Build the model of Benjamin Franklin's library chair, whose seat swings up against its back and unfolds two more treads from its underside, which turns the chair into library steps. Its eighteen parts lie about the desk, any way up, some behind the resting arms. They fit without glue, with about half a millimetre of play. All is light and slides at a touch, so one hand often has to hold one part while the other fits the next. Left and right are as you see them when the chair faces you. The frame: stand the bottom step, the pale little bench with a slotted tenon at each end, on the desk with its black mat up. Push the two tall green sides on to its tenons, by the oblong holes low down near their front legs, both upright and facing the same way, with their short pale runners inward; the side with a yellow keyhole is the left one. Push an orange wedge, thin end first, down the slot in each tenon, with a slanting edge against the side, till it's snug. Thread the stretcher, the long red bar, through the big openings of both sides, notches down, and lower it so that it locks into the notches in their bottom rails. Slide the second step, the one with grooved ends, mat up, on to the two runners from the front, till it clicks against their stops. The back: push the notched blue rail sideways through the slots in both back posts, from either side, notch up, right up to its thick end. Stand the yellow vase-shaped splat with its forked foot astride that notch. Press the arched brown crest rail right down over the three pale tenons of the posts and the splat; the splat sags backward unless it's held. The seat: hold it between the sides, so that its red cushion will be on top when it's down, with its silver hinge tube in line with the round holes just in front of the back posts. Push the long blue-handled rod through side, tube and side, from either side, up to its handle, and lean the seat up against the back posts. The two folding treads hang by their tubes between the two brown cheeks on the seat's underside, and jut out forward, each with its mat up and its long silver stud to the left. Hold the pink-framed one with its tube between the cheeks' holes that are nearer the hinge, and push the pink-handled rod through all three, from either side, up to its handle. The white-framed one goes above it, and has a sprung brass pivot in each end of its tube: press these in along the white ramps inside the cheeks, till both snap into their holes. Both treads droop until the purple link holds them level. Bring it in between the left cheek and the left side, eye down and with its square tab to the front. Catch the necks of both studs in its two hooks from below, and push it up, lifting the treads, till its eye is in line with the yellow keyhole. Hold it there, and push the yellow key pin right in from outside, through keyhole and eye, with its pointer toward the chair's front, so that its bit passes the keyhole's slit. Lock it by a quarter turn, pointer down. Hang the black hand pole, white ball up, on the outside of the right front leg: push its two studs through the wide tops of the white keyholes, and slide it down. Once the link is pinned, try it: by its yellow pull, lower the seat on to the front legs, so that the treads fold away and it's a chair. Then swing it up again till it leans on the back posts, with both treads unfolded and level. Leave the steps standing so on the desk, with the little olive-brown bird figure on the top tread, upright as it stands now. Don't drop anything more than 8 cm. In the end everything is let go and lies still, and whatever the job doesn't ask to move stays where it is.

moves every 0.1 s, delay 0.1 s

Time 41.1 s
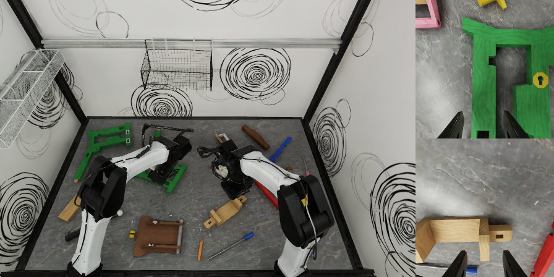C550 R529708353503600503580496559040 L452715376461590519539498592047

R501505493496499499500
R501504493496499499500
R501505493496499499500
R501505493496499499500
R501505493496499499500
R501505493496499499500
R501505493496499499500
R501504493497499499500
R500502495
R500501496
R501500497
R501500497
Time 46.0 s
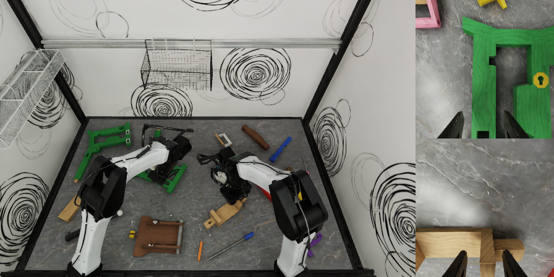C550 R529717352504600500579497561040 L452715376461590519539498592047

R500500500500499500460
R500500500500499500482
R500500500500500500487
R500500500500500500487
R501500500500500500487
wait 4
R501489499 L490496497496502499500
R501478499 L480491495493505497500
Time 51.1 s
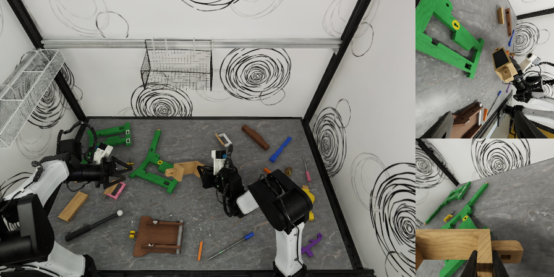C550 R496703381438528573575549545014 L437687364582551528550414509071

R498493501 L567512540470500475500
R498493501 L565508541473501478500
R498493501 L558504535478502481500
R498493501 L554504529481502483500
R498493501 L544503520487502487500
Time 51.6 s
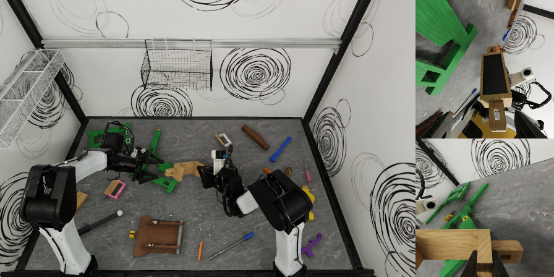C550 R496703381438528573575549545014 L462697374591540509533416542071

R498493501 L537502515492501489500
R499494501 L527499512496501491500
R500495500 L521498512499501492500
R500496500 L513500509500501493500
R500496500 L509501507500502494500
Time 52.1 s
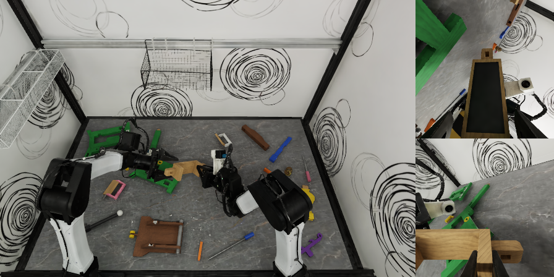C550 R495703381438527573574549545014 L474698377593536505528418550071

R500497500 L505501505500502495500
R500497500 L504502503500503495500
R500497500 L504503503500503496500
R501497500 L504503503500503496500
R501497501 L504503503500503495500
R501497501 L504502503500503495500
R501497501 L504502503500503495500
R501497501 L505502503501503495500
R501497501 L504502503501503495500
R501498500 L504502503500503496500
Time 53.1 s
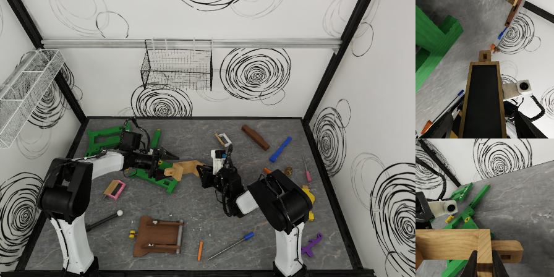C550 R495702381437526573574549546014 L475698378594535506527418551071

R501498500 L504502503500503496500
R501498501 L504502502500503496500
R501498501 L504502503500503496500
R501498500 L504502503500503496500
R501498500 L504502503500503496500
R501498500 L504502503500503496500
R501498500 L504502503500503496500
R501498500 L503501502501502496500
R501498500 L502498502502502496500
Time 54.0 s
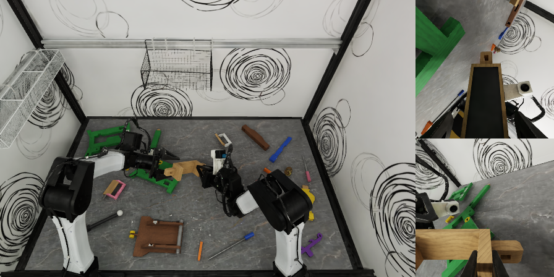C550 R495702381437526573574549546014 L475699379594534505527419552071

R501498500 L502495502502501497500
R501498500 L501496501
L501498501
L501498501
L501498501
L504499501
L507500501499499498500
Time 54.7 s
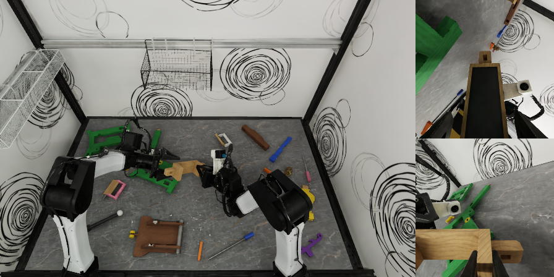C550 R495702381437526573574549546014 L476699379595532504526418551071

L510502501498498498500
L513505500497497498500
L513509499497498499500
L511510500498498500500
L508509503
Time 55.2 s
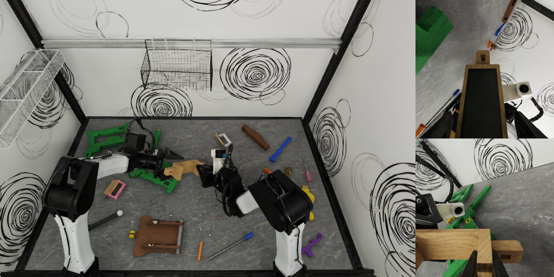C550 R495701381437525574574549546014 L480699379595530504523418552071

L506508503
L506508503499497501500
L506508502
L505509501
L504509501
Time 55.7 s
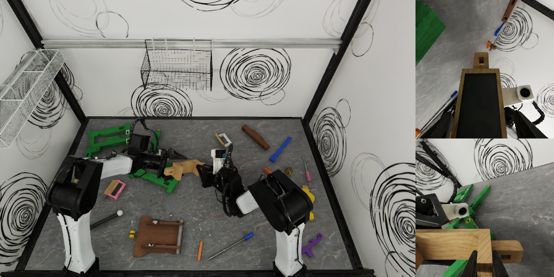C550 R495701381437526574574549546014 L483699379596529504523418552071

L502509501
L501509501
L500508501
L499508500
L499508500
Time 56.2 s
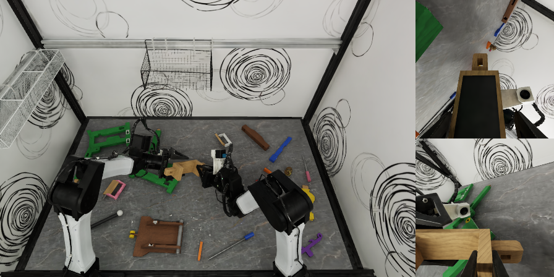C550 R495702381437526574574549546014 L484699380596529504522418553071

L499508500
L499508500
L499508500
L499508500
L499507500
L500505500
hold
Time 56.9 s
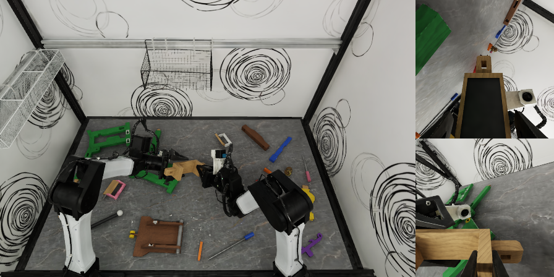C550 R495702381437526574574549546014 L484701379595530505523419553071

hold
hold
L500500500500500500460
L500500500500500500460
L500500500500500500460
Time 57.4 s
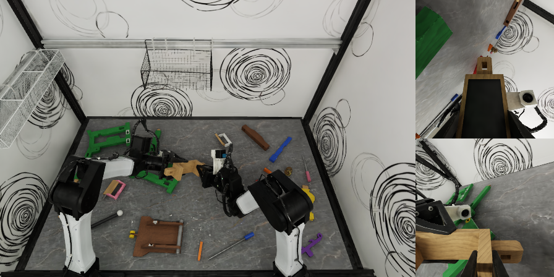C550 R495702381437526573574549546014 L484701380595530506523419553052

L500500499500500500460
L500500500500500500460
L500500500500500500460
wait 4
R501501501
R501502500
R501502500
R501503500
R501503500500500500514
R500503500500500500513
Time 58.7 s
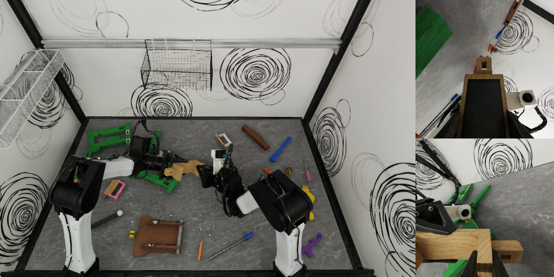C550 R495702381437526573574549546014 L484701380595530506523419553051

R500503499500500500511
R500505499
R501506499 L500498499
R501507499 L500498499
R505506494 L500498499
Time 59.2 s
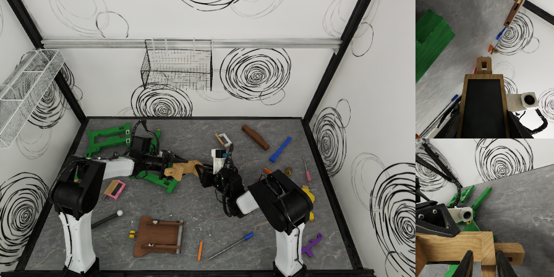C550 R495701381437524574574549547026 L484702380595531506523419554051

R509505489 L500498499
R513503484 L500498499
R515498484 L500498499
R513496487 L500498499
R512498490 L500498499
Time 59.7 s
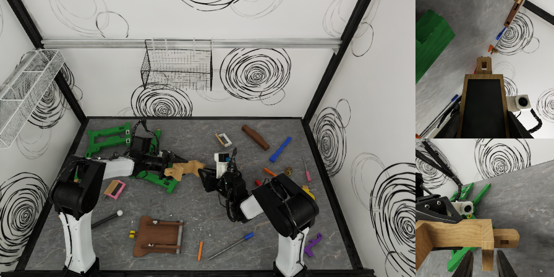C550 R498701376437525574574549546026 L484702380595531506523419554051

R516503501500500494500 L500498499
R523508510500500489500 L500498499
R537512519499500482500 L500498500
R545516523498500475500 L500497500
R557515522496497470500 L500497500
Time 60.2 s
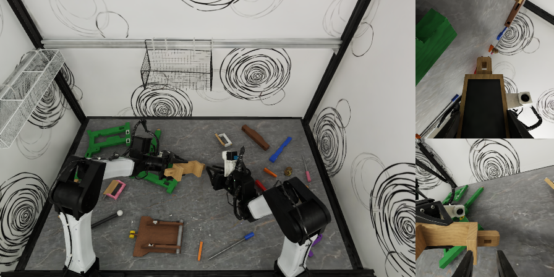C550 R508699379442528576579543544026 L484702380595531506523419554051

R566516517494495467500 L501497500
R573516505491492467500 L503497499507502501490
R574517494488490468500 L506497498512503502490
R569514478485487472500 L510497496521505505490
R565509468484485476500 L513496496528506507490
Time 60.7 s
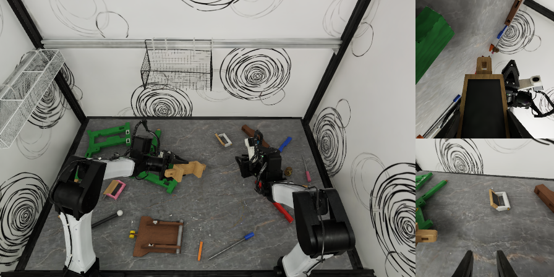C550 R538696389458546578590513541026 L485703379595531505525417550051

R559501455485484481500 L515493496537507509490
R554496446485483486500 L515488498544508510490
R543489437487483491500 L515484499549509511490
R534483433488483495500 L515483501553510511490
R520478431490483499500 L515485502554511512490
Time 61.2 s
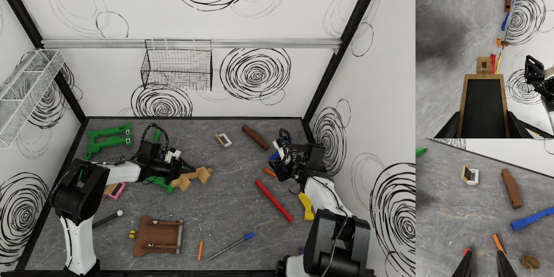C550 R568689377466562571588496546026 L491705373592540507539409513051

R511475432492484502500 L514487502554512513490
R500476436494485505500 L514491503554512513490
R493476441496487507500 L513493502554512513490
R486478450497489508500 L512495503554513513490
R484479458498490509500 L512496504554513513490
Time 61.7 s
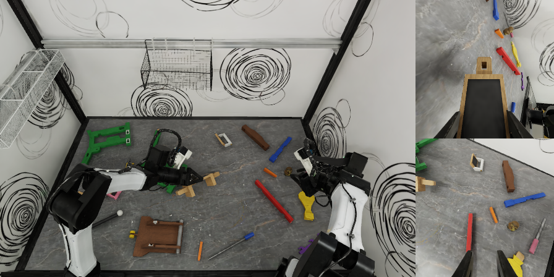C550 R579677357464565566584492554026 L498707368587548513549424457051

R483483467499492509500 L511492506552512512490
R484486474499493509500 L510490507550512511490
R485491482498495509500 L509486508546510510490
R486493488498496508500 L508484510542509509490
R488495492498497507500 L506484510536507507490
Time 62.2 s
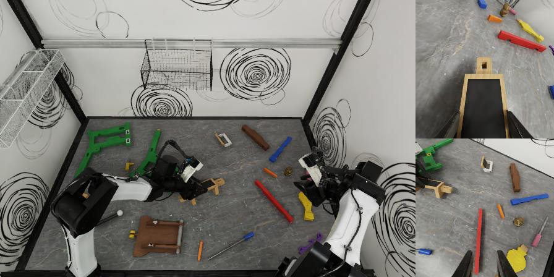C550 R577672348459564565581492558026 L502712364582553522545463419051

R490496493498497507500 L505483510532506506490
R491496494498497507500 L504483510527504504490
R491497495498497507500 L503482510523503503490
R492497495498498507500 L503481510517501501490
R492497496498498508500 L502480511513499499490
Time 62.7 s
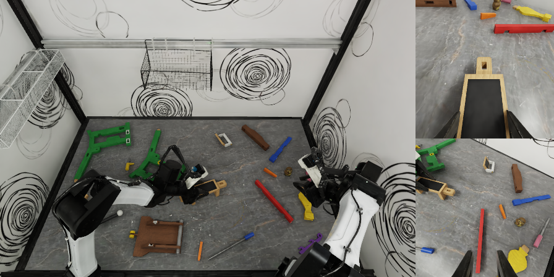C550 R577672347459564565580492559026 L503714363579554527539489408051

R492497496498498508500 L502480511511498498490
R492497496498498508500 L502479511509498497490
R492497496498498507500 L503479510509498497490
R492498496498498507500 L503479510508498497490
R493499496498499507500 L503479510508498497490
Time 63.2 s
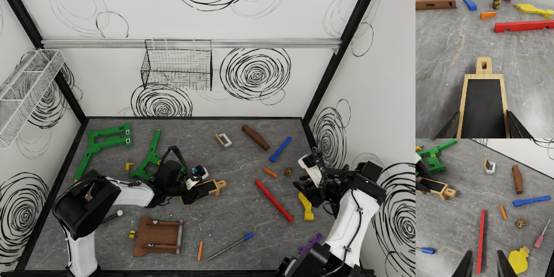C550 R576671347458563565580493560026 L503714364579555528538493408051

R494499496498499506500 L503479510508498497490
R494500496497499506500 L503479510508498497490
R495500496497499506500 L503479510508498497490
R495500496497499506500 L503479510508498497490
R495500496497499506500 L503479510508498497490
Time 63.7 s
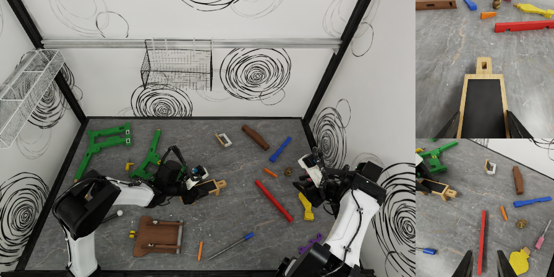C550 R576671347457563565580493560026 L503714364579555529538493408051

R495500497498499505500 L503481509507499497490
R495500497498499505500 L503486507505499497490
R495500497498499505500 L502493504503500498490
R495500497498499505500 L501497503
R495500497498499505500 L501498502
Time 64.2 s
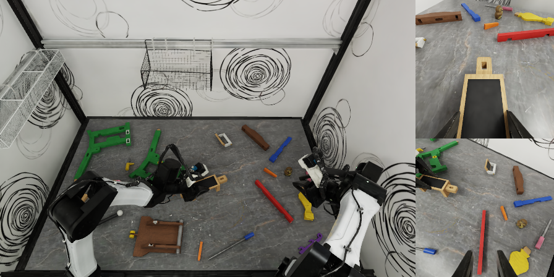C550 R576671347457563565580493560026 L503709366580551533539498408051

R495500497498499505500 L500499502
R495500497498499505500
R497500498498500504500
R498499499
hold
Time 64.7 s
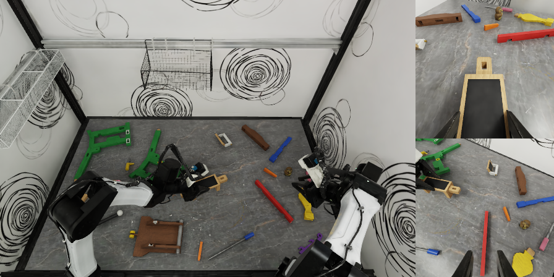C550 R575671347454562564580496560026 L503709366580550533539498408051

hold
hold
hold
L501503500
L501506500
L500510500499500501490
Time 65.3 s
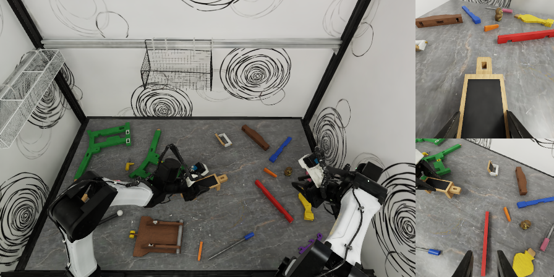C550 R575670346454562564580497560026 L504708366580550533539499408051

L499514499
L499517499
L498521499498500503490
L498525498498500503490
L498524497497500503490
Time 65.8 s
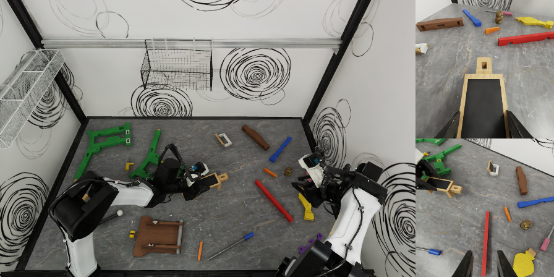C550 R575671346454562563580497560026 L504708367581548534539500408051

L497522497497500503490
L497521498497499503490
L497519498497499502490
L497519497497499503490
L496519497497499503490
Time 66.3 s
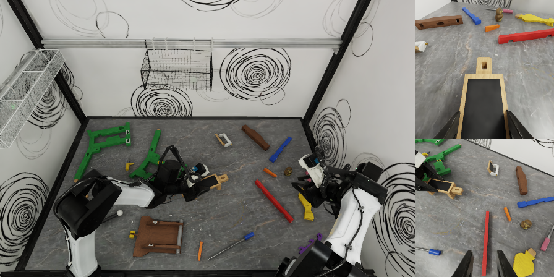C550 R575671346454562563580498560026 L504710367581548534539500408051

L497518497497499503490
L496518498497499503490
L496518498497499503490
L496518498497499503490
L496518497496499503490
L496519497496499503490
L496519497496499503490
L497519497496500503490
L496519497496500503490
L497518496496500503490
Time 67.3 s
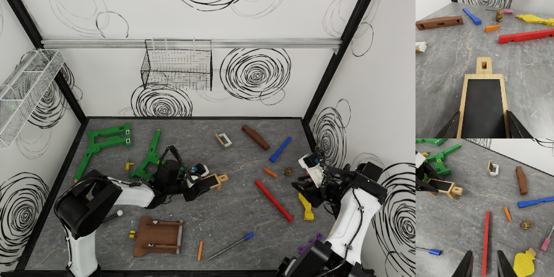C550 R575670346454562563580498560026 L504710367581548534539501408051

L498517496497500503490
L497517496497500503490
L497517496496500503490
L497517497496499503490
L497517497496499503490
L497517497496499503490
L496517497496499503490
L496517497496499503490
L496516497497499503490
L497514497497499502490
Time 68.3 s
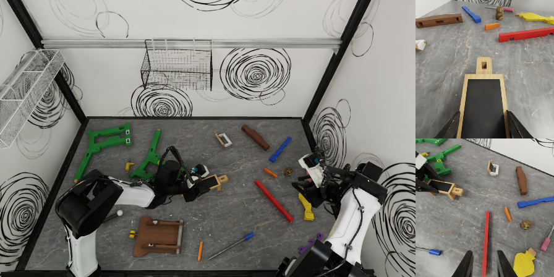C550 R575670346454562563580498560026 L504711367581548534539500408051

L497513498497499502490
L497512498497499502490
L498512498497499502490
L498512498497499502490
L497512498497499502490
L497512499497499502490
L497512498497499502490
L498512498497500502490
L498512498497500502490
L498512498497500502490
L498512498497500502490
L498511498497500502490
L498510498
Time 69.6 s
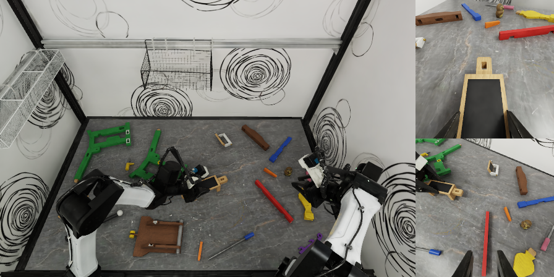C550 R575670346454562563580498560026 L504713367580549534539500408052

L499507498
L499507497
L499507498
L499507498
L499507498
L499507498
L499507498
L499506498
L499505498
L499503499
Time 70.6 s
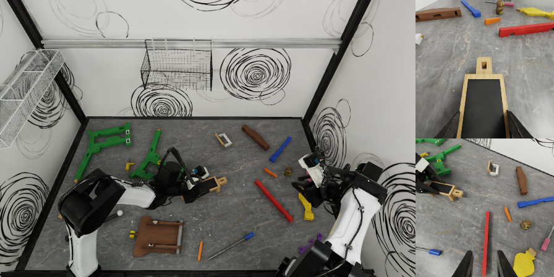C550 R575670346454562563580498560026 L504714366580550533539499408052

L499503499
L500502499
L500502498
L500502499
L499502499
L499502499
L499502499
L500502499
L499502499
L500502499
L500502499
L500502499
L499503499
L499504499
L499503499499500500518
L500502499500500500518
L500502499500500500517
L500502499
